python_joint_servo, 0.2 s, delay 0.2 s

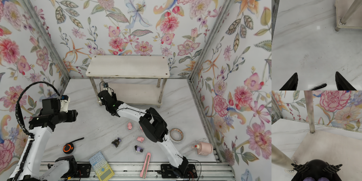R joints 53 131 105 -2 32 17, 452 142 148, 87 27 -42, 29 -96 -2, 40. L joints 9 57 52 -48 6 7, 269 335 180, 62 0 -79, 1 -100 1, 66. Camera -125 -57 876, 64 0 -77, 0 -100 0
right.servo_j([0.919, 2.288, 1.825, -0.039, 0.554, 0.301])
right.gripper.move(0.040)
left.servo_j([0.165, 0.995, 0.906, -0.830, 0.106, 0.121])
left.gripper.move(0.066)

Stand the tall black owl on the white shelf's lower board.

right.servo_j([0.933, 2.474, 2.078, -0.203, 0.778, 0.429])
right.gripper.move(0.035)
